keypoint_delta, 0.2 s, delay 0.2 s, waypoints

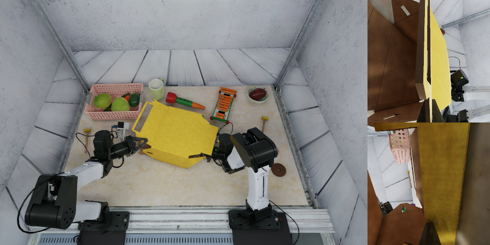R 28 917 458, -88 31 36, 29 95 -13, 0. L -184 809 442, 81 28 52, 41 -90 -14, 2. Camera 950, -1 83 55, 100 2 0

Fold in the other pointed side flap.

R564493487503505504503504503 L501499499496505503500497501
